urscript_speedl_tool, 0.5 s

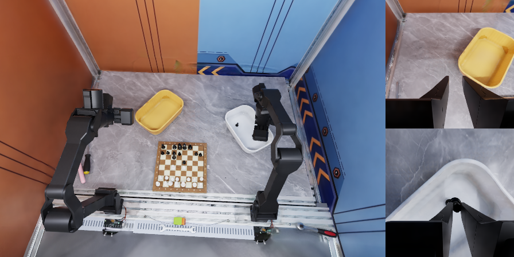R 333 847 451, 24 97 -6, -24 0 -97, 8. L -303 705 447, 3 75 67, 100 0 -5, 17. Camera 940, 1 88 47, 100 -1 0

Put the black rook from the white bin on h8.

speedl(in_tool([-0.196, 0.108, -0.134, 0.17, 0.00, -0.72]), a=5) # right
rq_move(247) # right
speedl(in_tool([0.000, 0.000, 0.000, 0.00, 0.00, 0.00]), a=5) # left
rq_move(203) # left
